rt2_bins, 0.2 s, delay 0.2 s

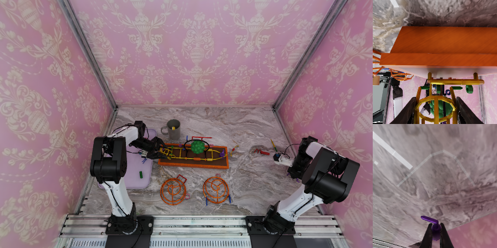R 215 -490 38, -13 -14 -98, 73 -68 1, 10. L 322 172 87, -5 -77 -63, 100 -6 0, 51. Camera -120 58 882, 63 0 -78, 0 -100 0

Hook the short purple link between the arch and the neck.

0 128 128 128 128 128 128 255 128 128 128 128 128 128 229
